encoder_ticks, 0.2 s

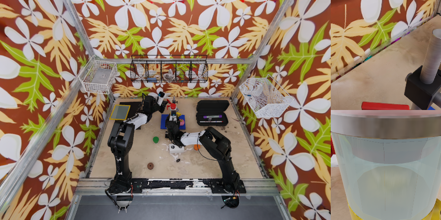R joints 50 123 68 43 52 11, 441 15 133, 99 -4 -14, -4 -100 -3, 40. L joints -18 113 76 20 28 8, 519 59 189, 66 -70 -27, -73 -68 1, 0. Camera -125 60 896, 63 1 -78, 0 -100 -1
2614,3443,2827,2533,2639,2169,40,1849,3336,2916,2274,2370,2138,0

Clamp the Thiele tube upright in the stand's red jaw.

2608,3466,2827,2534,2653,2171,28,1848,3334,2915,2282,2372,2138,0
